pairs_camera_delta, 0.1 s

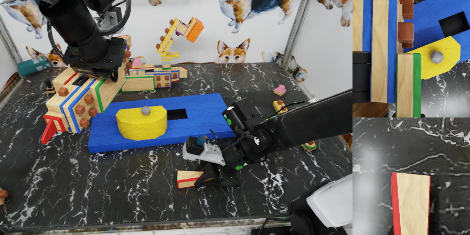R 56 152 562, -70 56 44, -7 -66 75, 24. L -142 -90 486, 9 35 93, 97 16 -16, 16. Camera 505, 0 -74 -67

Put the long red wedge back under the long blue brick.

R: position x=+0 y=-16 z=-14 rotation rx=-0.1 ry=+0.0 rz=+0.0 grip=-24 | L: rotation rx=-0.1 ry=-0.1 rz=+0.0 grip=-16
